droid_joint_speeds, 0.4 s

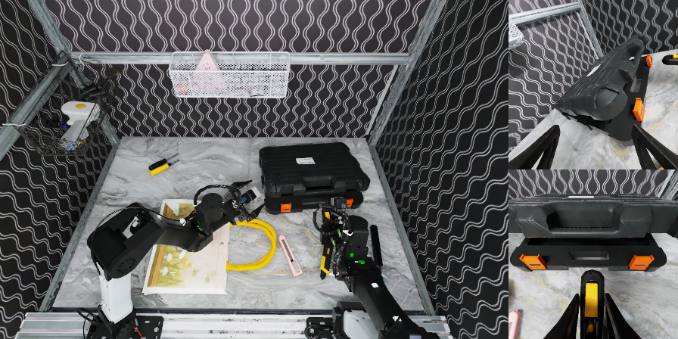R joints -2 53 14 10 -7 -4, 303 -294 99, 87 10 -49, 10 -99 -1, 28. L joints -42 112 48 58 7 26, 371 -59 141, 65 -75 -11, -71 -56 -43, 80. Camera -129 -58 891, 62 1 -78, 1 -100 0

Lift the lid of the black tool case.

[0.00, 0.00, 0.00, 0.00, 0.00, 0.00, 0.77, 0.14, 0.09, 0.06, 0.08, 0.35, 0.67, 0.19]
